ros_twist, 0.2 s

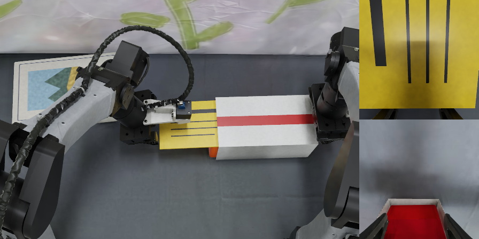R 285 -319 73, -1 -8 -100, -100 1 1, 75. L 293 34 58, 0 -38 -93, -100 3 -1, 53. Camera -61 -6 954, 39 -2 -92, -4 -100 0

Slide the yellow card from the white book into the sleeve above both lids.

right_twist: {linear: {x: 0.000, y: 0.000, z: 0.000}, angular: {x: 0.00, y: 0.00, z: 0.00}}
right_gripper: {position: 0.075}
left_twist: {linear: {x: -0.005, y: -0.102, z: -0.002}, angular: {x: -0.08, y: 0.01, z: -0.02}}
left_gripper: {position: 0.054}
